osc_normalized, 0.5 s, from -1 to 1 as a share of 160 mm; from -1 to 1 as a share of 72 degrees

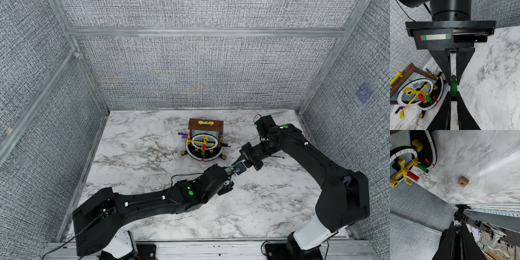R 279 -103 176, -7 69 -72, -74 -52 -42, 12. L 252 -71 185, 68 -58 -44, -73 -54 -42, 12. Camera -119 60 885, 63 0 -78, -1 -100 0

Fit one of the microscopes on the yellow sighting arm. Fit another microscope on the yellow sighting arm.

[0.015, -0.014, 0.001, -0.008, -0.015, 0.000, 0.29, 0.015, 0.050, -0.056, 0.034, 0.006, 0.018, 1.00]
